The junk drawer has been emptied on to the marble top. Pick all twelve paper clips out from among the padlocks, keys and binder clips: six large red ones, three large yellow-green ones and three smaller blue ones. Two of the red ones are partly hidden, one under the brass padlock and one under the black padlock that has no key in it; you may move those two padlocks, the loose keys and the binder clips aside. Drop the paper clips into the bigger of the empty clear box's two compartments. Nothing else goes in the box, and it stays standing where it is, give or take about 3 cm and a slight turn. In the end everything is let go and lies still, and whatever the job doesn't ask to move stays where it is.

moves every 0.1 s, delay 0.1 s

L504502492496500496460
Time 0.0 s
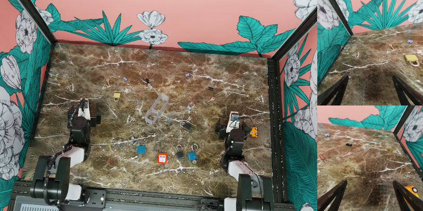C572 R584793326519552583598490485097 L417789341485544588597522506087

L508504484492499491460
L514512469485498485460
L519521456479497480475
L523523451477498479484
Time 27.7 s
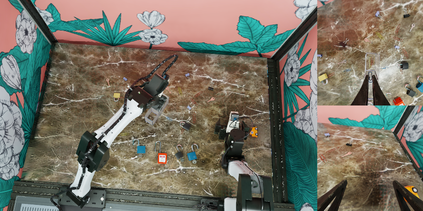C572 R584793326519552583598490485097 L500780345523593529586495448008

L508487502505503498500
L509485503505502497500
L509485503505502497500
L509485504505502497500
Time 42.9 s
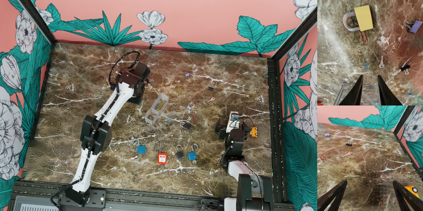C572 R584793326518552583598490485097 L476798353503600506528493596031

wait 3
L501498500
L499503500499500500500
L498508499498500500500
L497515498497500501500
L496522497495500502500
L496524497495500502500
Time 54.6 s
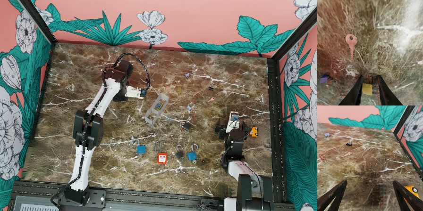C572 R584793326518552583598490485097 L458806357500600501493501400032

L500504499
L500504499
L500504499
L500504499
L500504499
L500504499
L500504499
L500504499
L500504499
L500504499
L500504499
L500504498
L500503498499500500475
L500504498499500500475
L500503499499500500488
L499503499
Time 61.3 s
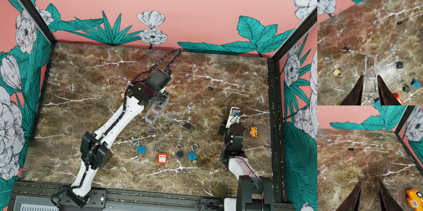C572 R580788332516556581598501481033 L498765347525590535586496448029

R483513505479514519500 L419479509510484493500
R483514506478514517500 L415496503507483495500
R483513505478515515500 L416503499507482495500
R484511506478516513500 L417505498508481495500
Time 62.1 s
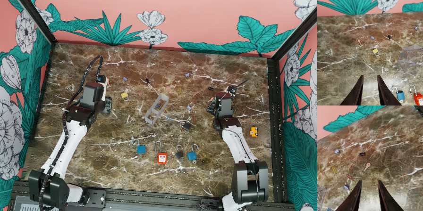C572 R566786348511582556586521453033 L436766338508584554600495493029

R487509502478519505500 L439522487501483499500
R487510501478520504500 L459527488495488499500
R488510500479520503500 L474533485490492499500
R488511499480521501500 L488525491492496499500
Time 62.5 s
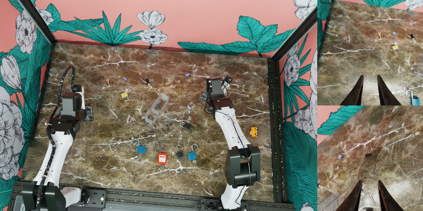C572 R559785356512589543575520437033 L422774332501586551600495507029

R489511497480521500500 L495518495494498499500
R488514501482520499500 L497512499496499499500
R489518503484518498500 L498510501496499499500
R490518508490515498500 L498510500496499499500
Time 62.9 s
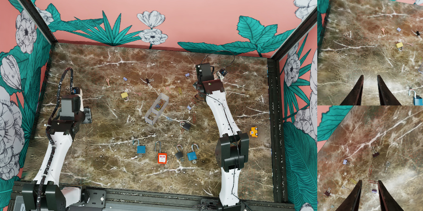C572 R553786364514593534564518425033 L422775331500586550600495507029

R491516512494512498500 L498510500496499499500
R498529497490508496500 L498508500497499499500
R503543483486506494500 L498505501
R508540474484504494500
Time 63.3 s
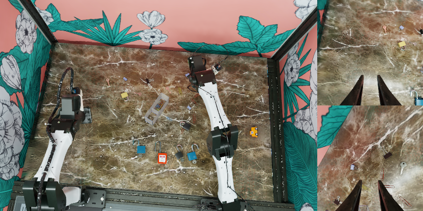C572 R549793369516594529557516419033 L421777331500588548600496508029

R508529477487502494500
R507517482490501495500
R506511485492501495500 L501499501
R506511485493501495500 L501499501
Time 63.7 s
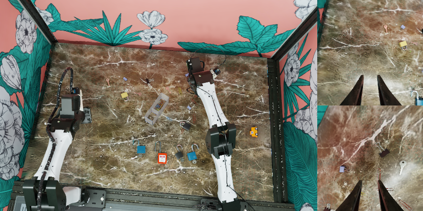C572 R549797367517595525556512418033 L420778331500588547600496508029

R506511486493501495500
R505509488494500496500
R504508490495500497500
R503506494497500498500
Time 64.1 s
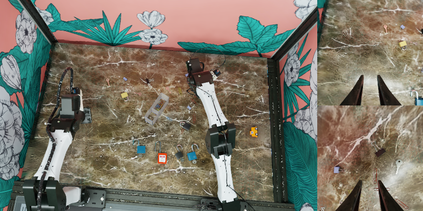C572 R550798365520596521556507417033 L421778331500588547600495508029

R502504496
R501502498
hold
R499498502
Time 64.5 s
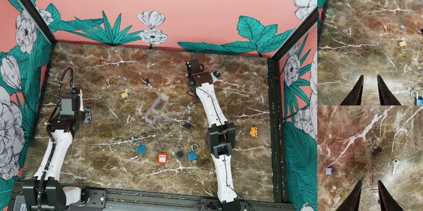C572 R551800363521596519556504417033 L421778331500588547600495508029

R499496503
R499496503
R499497503
R499497503
R499497503
R499497502
R499497502
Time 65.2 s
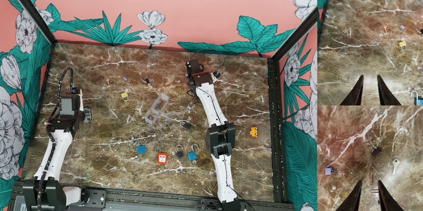C572 R551800364521596519556504417033 L421778331500588548600495508029

R499497502
R499497501
R499497501
R499501501500498500500
R499505501500496499500
R499510500499496499500
R500515497497497499500
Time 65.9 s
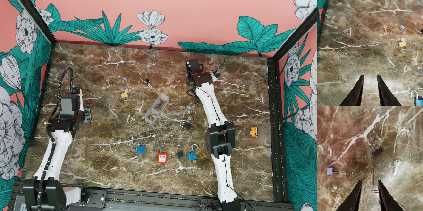C572 R550800364521596520557505418033 L421778331500588548600495508029

R501518496496498499500
R502521494495499499500
R502525493494499498500
R502528492493499498500
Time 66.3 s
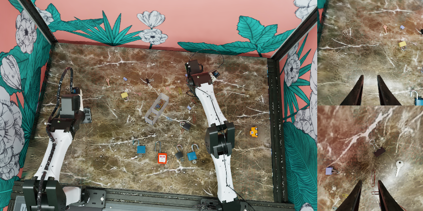C572 R550803364521596520558504419033 L421778331500588548600495508029

R502524492494499498500
R502518494495499499500
R502512495496499499500
R502511495497499499500
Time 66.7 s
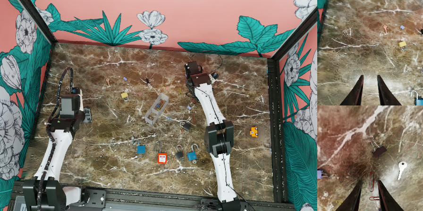C572 R550805364521596518558502419033 L421778331500588548600495508029

R502511495497500499500
R502511495497500499500
R501510495497500499500
R502509496497500499500
R502508496
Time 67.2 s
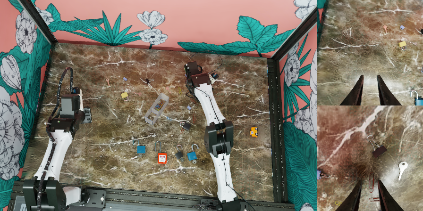C572 R550806363522596517559501419033 L421778331500588548600495508029

R501508496
R501508496
R501508496
R501507496
R501507496
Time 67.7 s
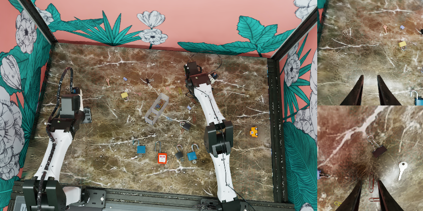C572 R550806363523596518559501419033 L421778331500588548600495508029

R500507496
R500507496
R499507496
R499507496
R499507496
R499507496
R499507496
R499507496498500501475
R499507496497500501475
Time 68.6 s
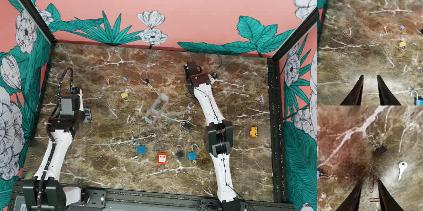C572 R550806363523596518559500419014 L421778331500588548600495508029

R499507497498500502488
R498507496
R498507496
R498507496
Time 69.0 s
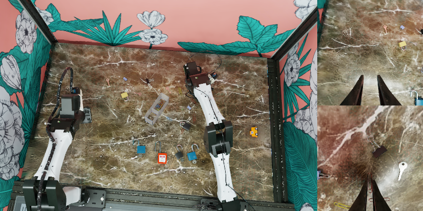C572 R550806363523596518559501419009 L421778331500588548600495508029

R494487503504499504500
R489468510510498505500
R477449507514495507500
R466430504517492509500
R450413498519488510500
R437398498523485511500
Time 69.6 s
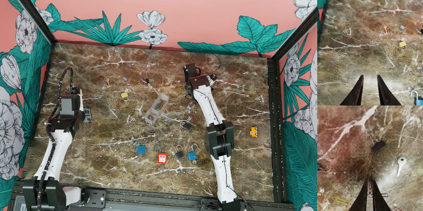C572 R545803359519596519563503422009 L421778331500588548600495508029

R429395497525483512500
R428402493524483512500
R429417489521483511500
R430429486519483510500
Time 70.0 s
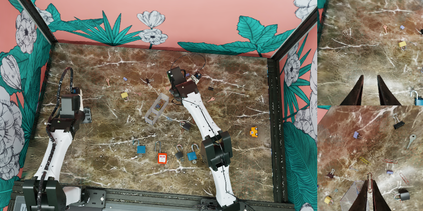C572 R520785353506594534577518438009 L421778331500588548600495508029

R438445488516485509500
R445454491513487508500
R466466494509492506500
R482475494505495503500
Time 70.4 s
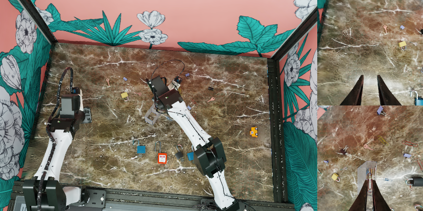C572 R505784346500594535584519449009 L421778331500588548600495508029

R492475500505498503500
R497474503505499503500
R497473505506500504500
R496472507507500504500
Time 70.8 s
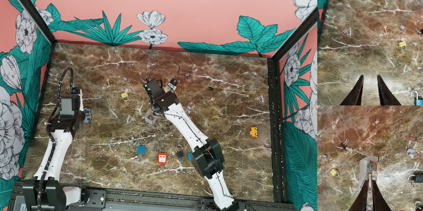C572 R505785344501594533585517450009 L421778331500588548600495508029

R495471508508500505500
R495471508508500505500
R496471508508500505500
R496472508507500505500
R496473507507500504500
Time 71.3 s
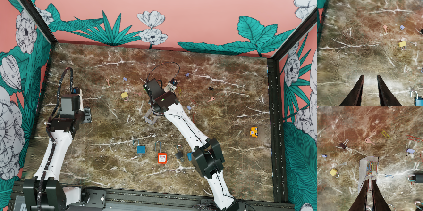C572 R504784345500594534585518450009 L421778331500588548600495508029

R496476505506500504500
R497483504504500503500
R499493502
hold
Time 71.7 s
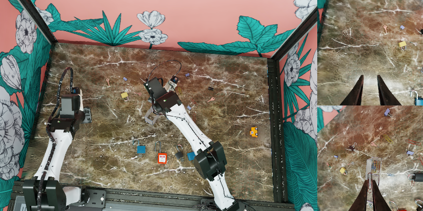C572 R503777346496592540584525452009 L421778331500588548600495508029

R500505499
R500505499
R500505499
R501505499
R501505499
R500505499
R500505499
R501505499
R501504499
R501504499499500499524
R500504499499500499524
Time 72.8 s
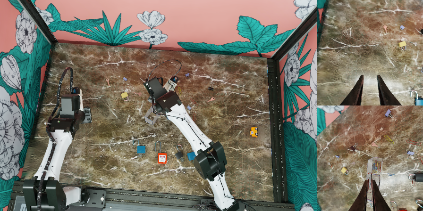C572 R503777346496592540584525452018 L421778331500588548600495508029

R501504499499500499514
R501504500
R501504500
R500504499
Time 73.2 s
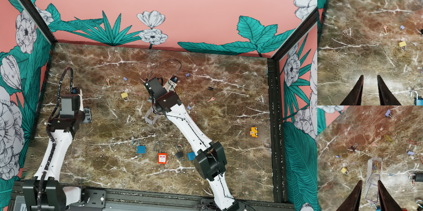C572 R503777346496592540584525452032 L421778331500588548600495508029

R502488501503488497500
R504472502506476495500
R520468507508460490500
R536463512509450486500
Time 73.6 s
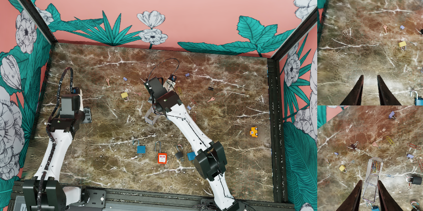C572 R504776346494592539592520467032 L421778331500588548600495508029

R550473516508449484500
R554486519507450484500
R550513515503450483500
R546531513499450483500
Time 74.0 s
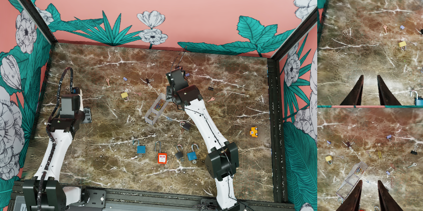C572 R524775352491593537599506511032 L421778331500588548600495508029

R541537512498453486500
R538543513497456488500
R529544514496465491500
R521539515497471493500
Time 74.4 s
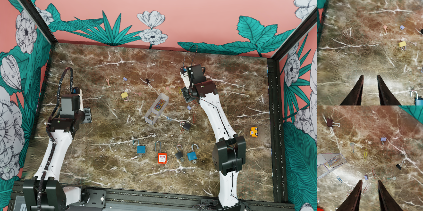C572 R540787357491595529588494547032 L421778331500588548600495508029

R511535501494480496500
R507530489491486498500
R502518487493492500500
R500513488494495501500
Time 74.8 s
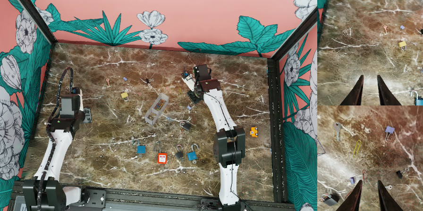C572 R544797357492597522579493561032 L421778331500588548600495508029

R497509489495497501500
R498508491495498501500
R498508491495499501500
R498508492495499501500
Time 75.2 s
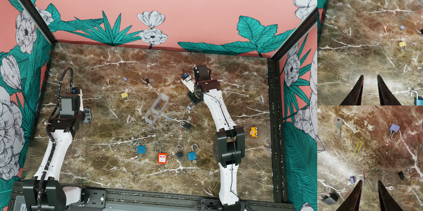C572 R544798356491598519578495562032 L421778331500588548600495508029

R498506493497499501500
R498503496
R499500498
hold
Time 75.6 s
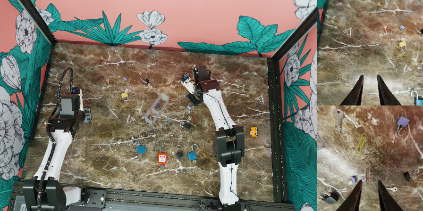C572 R543799354491598517578497563032 L421778331500588548600495508029

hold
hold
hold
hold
